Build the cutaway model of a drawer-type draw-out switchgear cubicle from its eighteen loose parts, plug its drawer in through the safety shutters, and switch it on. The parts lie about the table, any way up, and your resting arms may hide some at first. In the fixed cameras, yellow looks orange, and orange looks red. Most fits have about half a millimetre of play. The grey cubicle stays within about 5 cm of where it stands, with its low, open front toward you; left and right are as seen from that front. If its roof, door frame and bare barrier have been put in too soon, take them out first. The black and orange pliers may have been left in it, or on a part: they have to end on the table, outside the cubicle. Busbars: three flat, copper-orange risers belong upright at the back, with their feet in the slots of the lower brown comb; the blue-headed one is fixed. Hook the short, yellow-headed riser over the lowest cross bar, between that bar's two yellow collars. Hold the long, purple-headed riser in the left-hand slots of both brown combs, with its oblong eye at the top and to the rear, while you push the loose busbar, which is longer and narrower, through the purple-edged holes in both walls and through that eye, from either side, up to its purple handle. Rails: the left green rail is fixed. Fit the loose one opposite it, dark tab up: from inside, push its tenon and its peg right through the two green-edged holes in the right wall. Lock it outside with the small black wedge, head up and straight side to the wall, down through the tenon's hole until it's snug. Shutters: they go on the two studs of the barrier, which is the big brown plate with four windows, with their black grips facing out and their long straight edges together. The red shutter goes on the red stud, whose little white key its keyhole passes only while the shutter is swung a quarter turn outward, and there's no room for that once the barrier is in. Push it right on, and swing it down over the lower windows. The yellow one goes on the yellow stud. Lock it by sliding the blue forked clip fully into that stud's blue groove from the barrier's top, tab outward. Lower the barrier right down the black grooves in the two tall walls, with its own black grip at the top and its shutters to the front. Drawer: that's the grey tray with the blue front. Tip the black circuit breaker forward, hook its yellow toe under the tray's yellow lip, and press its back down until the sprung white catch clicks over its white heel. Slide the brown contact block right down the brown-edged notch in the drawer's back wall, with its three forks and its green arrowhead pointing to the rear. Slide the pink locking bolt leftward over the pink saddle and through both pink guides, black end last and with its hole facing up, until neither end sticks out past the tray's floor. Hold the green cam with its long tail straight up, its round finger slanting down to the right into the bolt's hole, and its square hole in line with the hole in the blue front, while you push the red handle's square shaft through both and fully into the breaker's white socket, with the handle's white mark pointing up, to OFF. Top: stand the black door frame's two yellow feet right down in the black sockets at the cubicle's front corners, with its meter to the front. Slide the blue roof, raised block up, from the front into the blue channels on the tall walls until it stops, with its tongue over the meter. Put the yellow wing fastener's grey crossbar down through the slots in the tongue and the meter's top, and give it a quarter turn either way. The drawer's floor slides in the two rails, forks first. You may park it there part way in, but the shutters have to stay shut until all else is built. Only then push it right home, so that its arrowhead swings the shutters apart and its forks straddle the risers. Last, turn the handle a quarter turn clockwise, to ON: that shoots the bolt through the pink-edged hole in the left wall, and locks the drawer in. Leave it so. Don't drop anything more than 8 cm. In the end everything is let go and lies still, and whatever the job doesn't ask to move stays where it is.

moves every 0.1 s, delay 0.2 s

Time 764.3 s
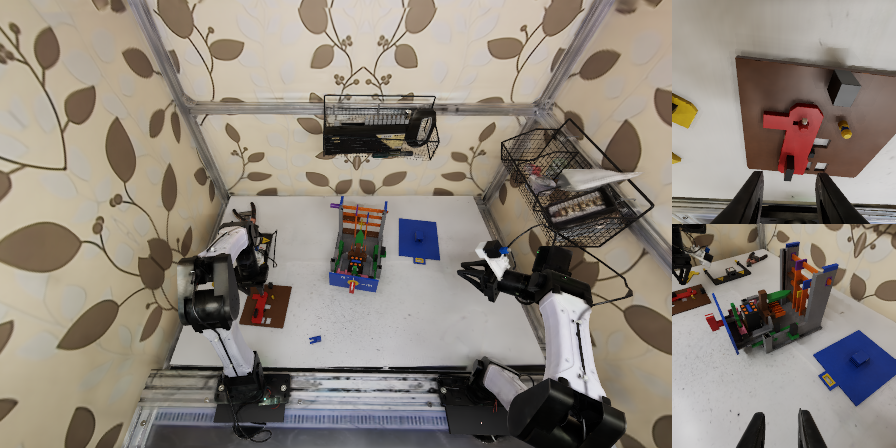C552 R581664341433546558565499576020 L429707345498597476600504508038

L476484509507475503495
L476485509507475503500
L475486509507475503500
L474489509507474503500
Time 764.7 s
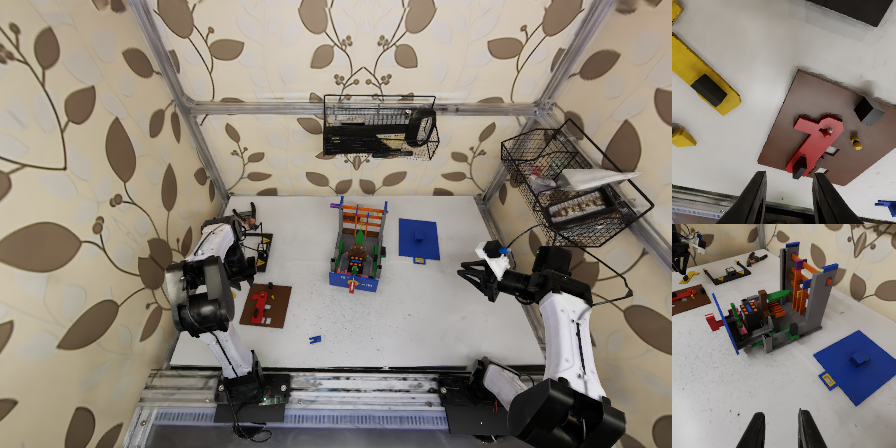C552 R581664341433546558565499576020 L422703346501598482594506533033

L473491508507474504500
L471493508508474504500
L470494511509474504500
L469494512510475504500
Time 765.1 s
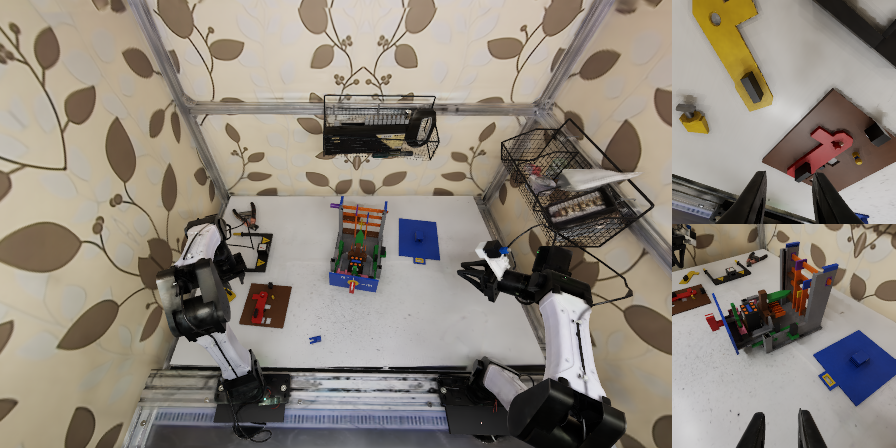C552 R581664341433546558565499576020 L415701346502599486583506556033

L469495513510476505500
L477495512508483504500
L483501512507488504500
L487505511506492503500
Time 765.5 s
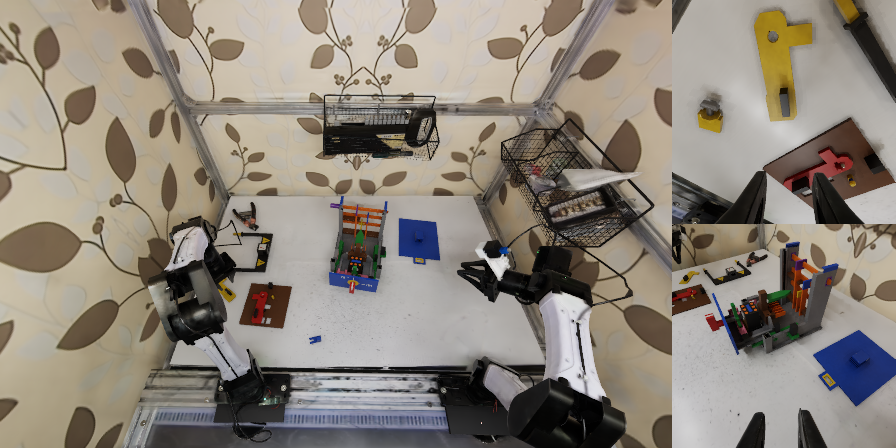C552 R581664341433546558565499576020 L407700345503600491567505574033

L488509510505494503500
L490508506504496502500
L492510504503497502500
L493511504502498502500
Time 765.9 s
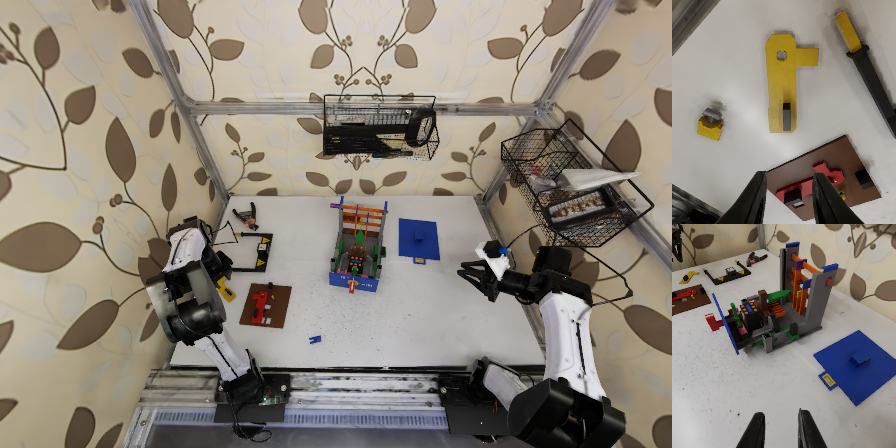C552 R581664341433546558565499576020 L406701347502600495562503578033

L494512504
L493512505
L494512504
L494510504
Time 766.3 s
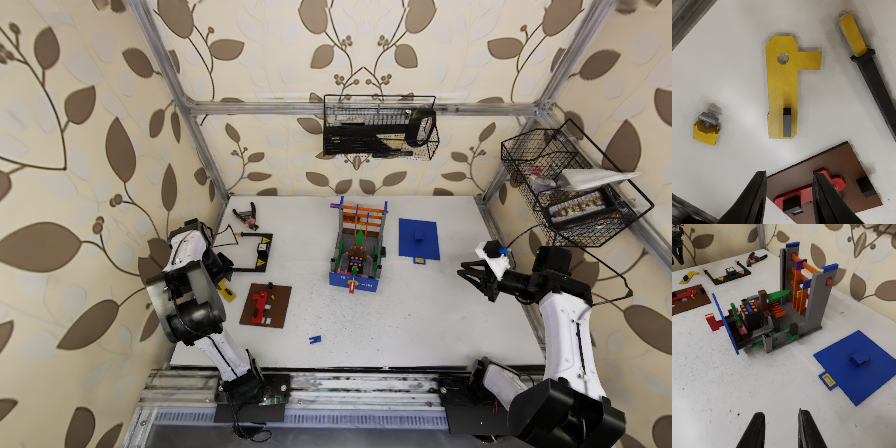C552 R581664341433546558565499576020 L406704347501600496562502579033

L494509503
L494507503
L494507503
L494507502
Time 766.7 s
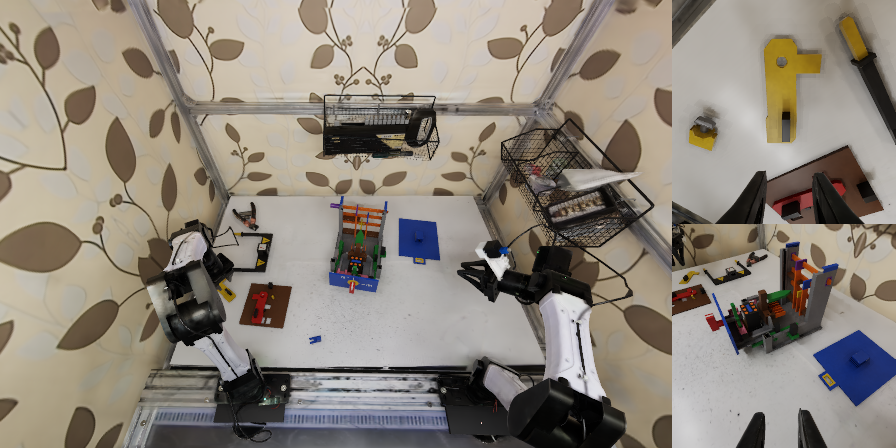C552 R581664341433546558565499576020 L406705347501600497561502579033

L494506502
L495506501
L497506501
L498505500
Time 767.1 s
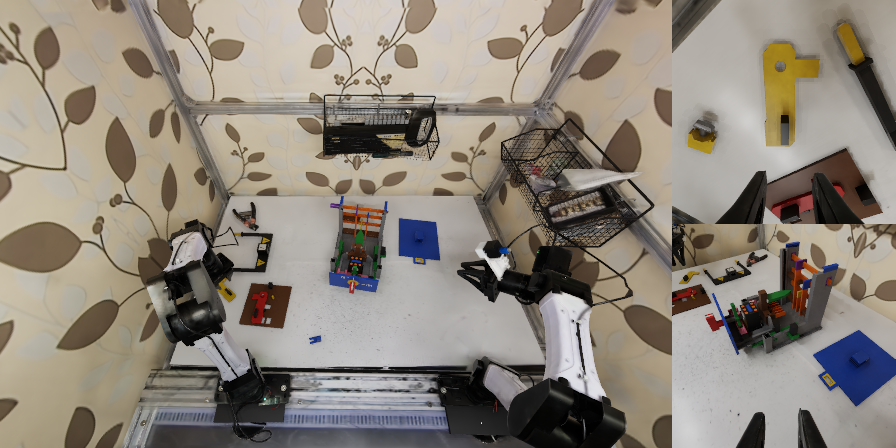C552 R581664341433546558565499576020 L405705348500600498561501579033

L499503499
hold
hold
hold
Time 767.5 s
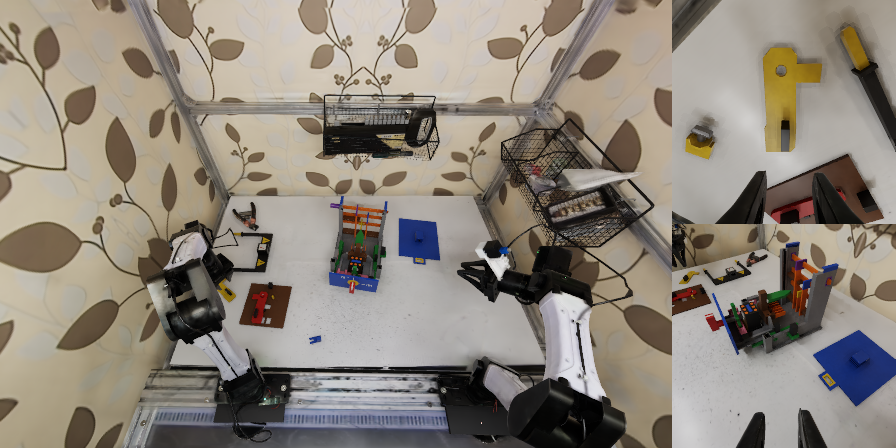C552 R581664341433546558565499576020 L404706348501600498561502579033

hold
L499508499
L498516498
L497522498
L497522500
L496518503
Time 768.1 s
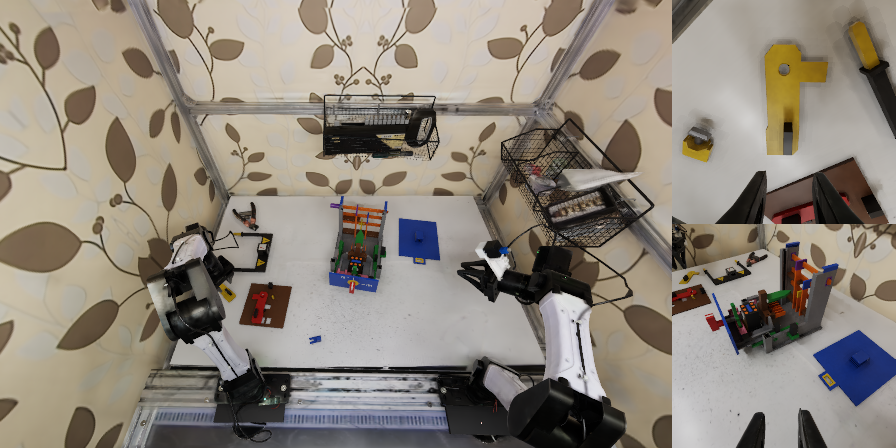C552 R581664341433546558565499576020 L405710347501600496560502580033

L496510504
L497508504
L497507503
L499509502
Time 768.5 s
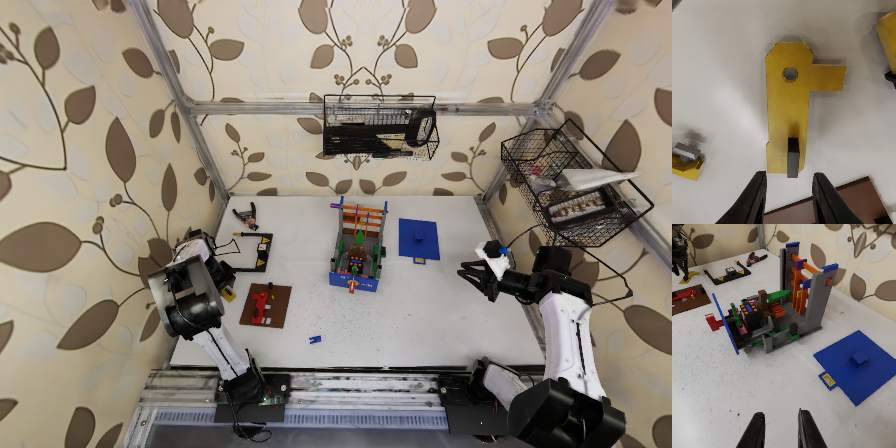C552 R581664341433546558565499576020 L404715347501600497560502580033

L499508501
L499508501
L499508501
L499507502
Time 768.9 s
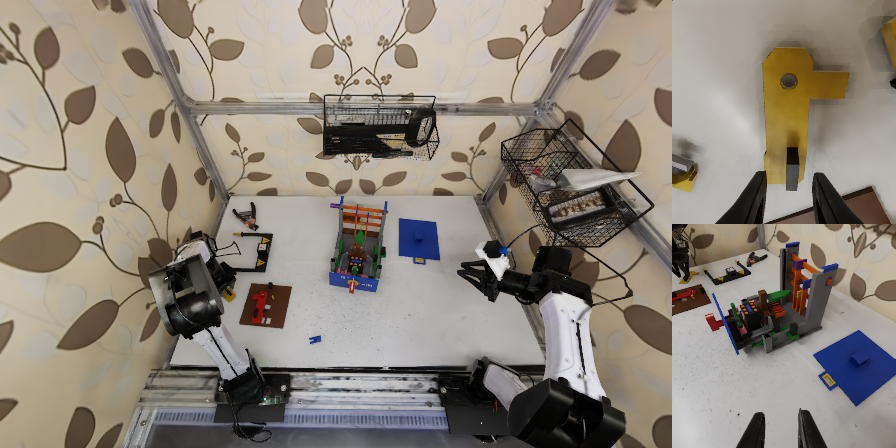C552 R581664341433546558565499576021 L404717347501600497560502580033

L499506501
L499504501
L499502501
L499501501499501501467
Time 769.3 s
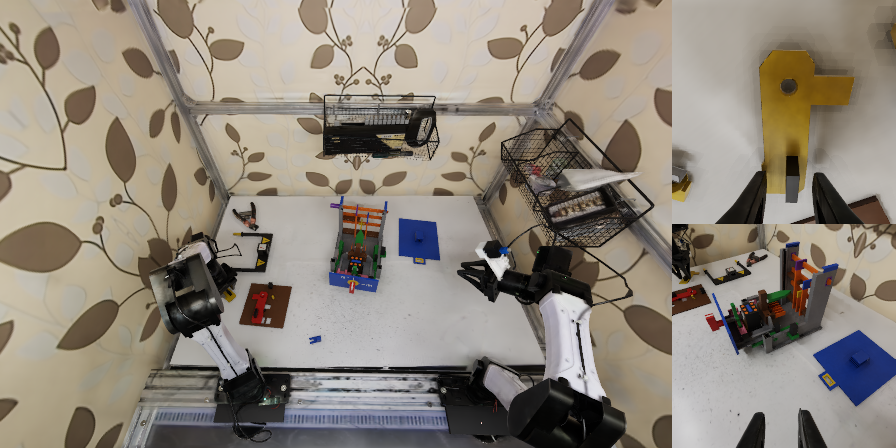C552 R581664341433546558565499576021 L404719347501600497560502580033

L499501500499501501467
L499501500499501501487
L500501501499501501494
L500501501500501501494
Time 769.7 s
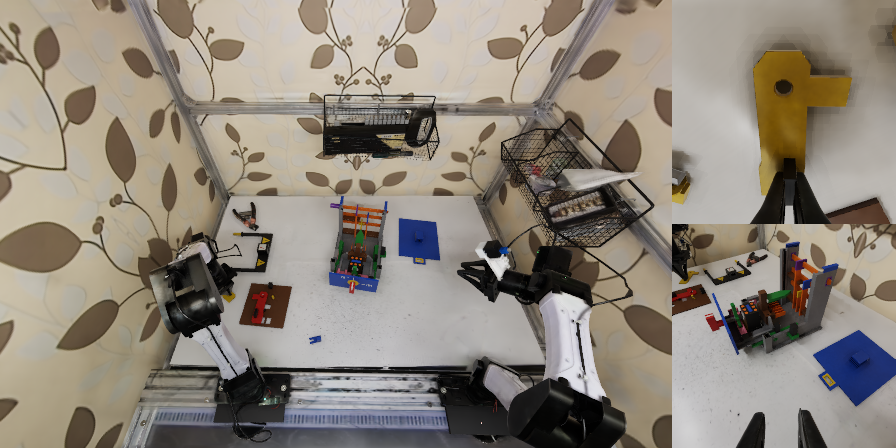C552 R581664341433546558565499576021 L404719347501600497560502580007

L499501500499501501494
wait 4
L500495501
L500490501
L499480501
L499471501
L508461502501506501493
L518455500501512501494
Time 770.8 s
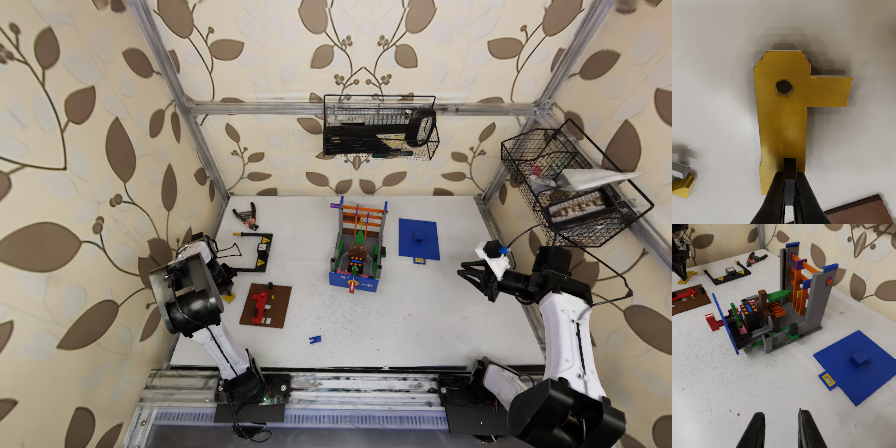C552 R581664341433546558565499576021 L404717347501600495560503580007

L530456495501519500494
L538461493501524500493
L540471488500526499493
L540480485500526499493
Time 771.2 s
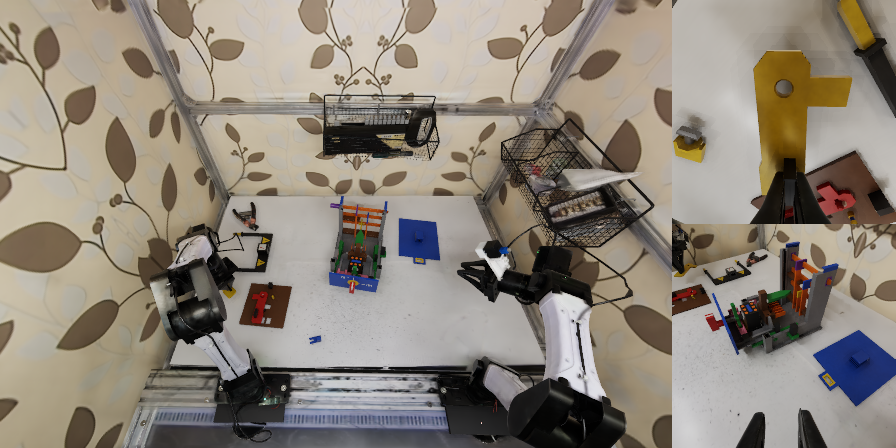C552 R581664341433546558565499576021 L410707347500600497571503571007

L540487480499526499493
L539490479499527499493
L536490480500527499493
L534490480500527499494
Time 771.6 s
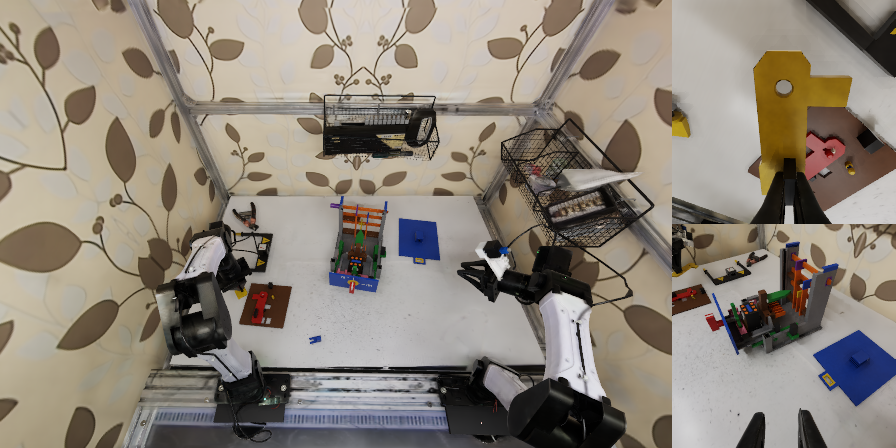C552 R581664341433546558565499576021 L423703343499600496587503550007

L532491478500527499494
L531492477500527498494
L529497475500527498493
L527500476500526498494
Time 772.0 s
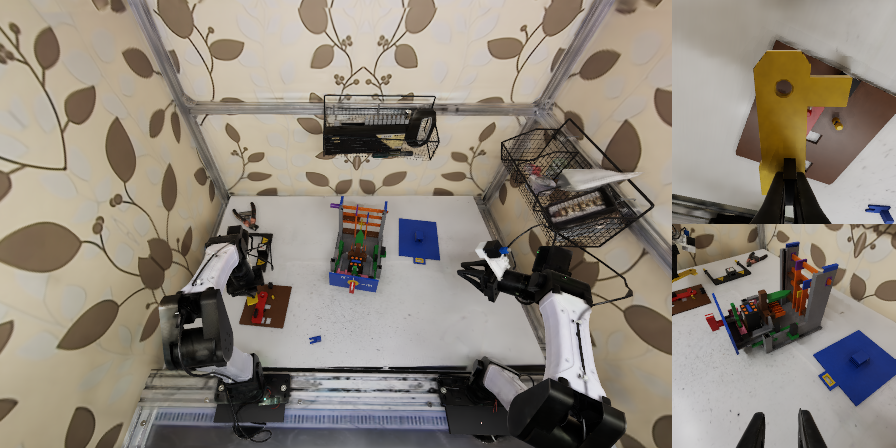C552 R581664341433546558565499576021 L432702339499600495596502528007

L519500482500519498494
L514505488501515499494
L511508491501512499494
L511511492502511499494
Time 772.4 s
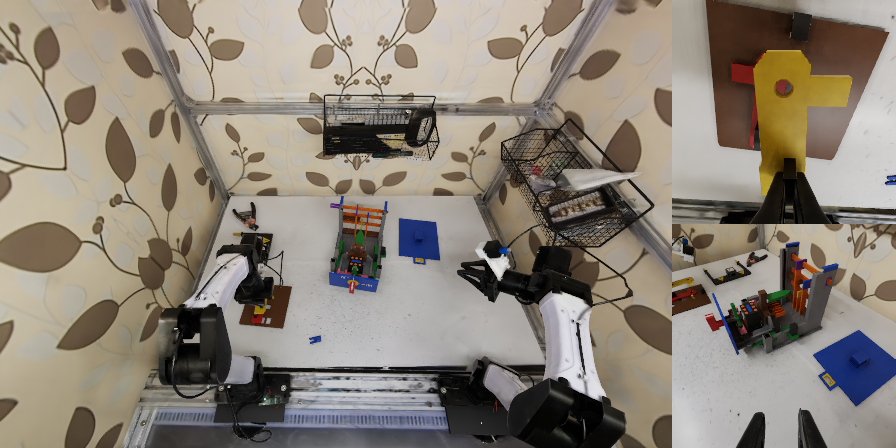C552 R581664341433546558565499576021 L439704332498600494600502504007

L509508496503509498494
L507505501504507498494
L506503504505505498494
L505504504504504499494
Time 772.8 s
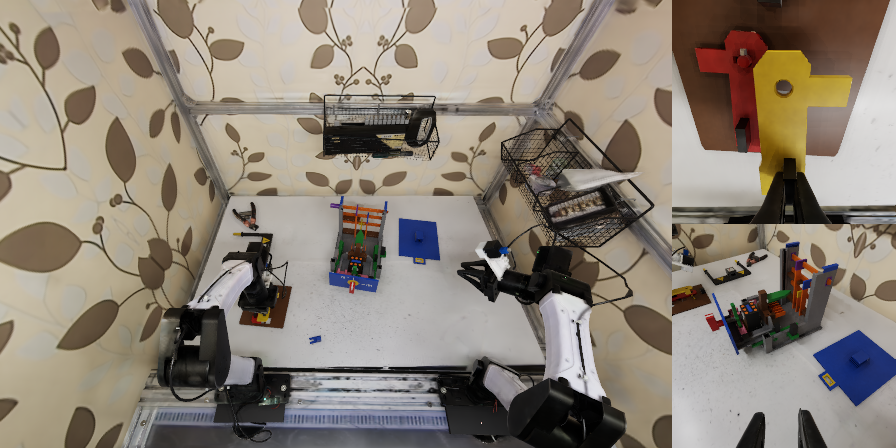C552 R581664341433546558565499576021 L441709329498600491600502496007

L504504504504503499494
L504505504503502499494
L504505504503502499494
L504503503503502499494
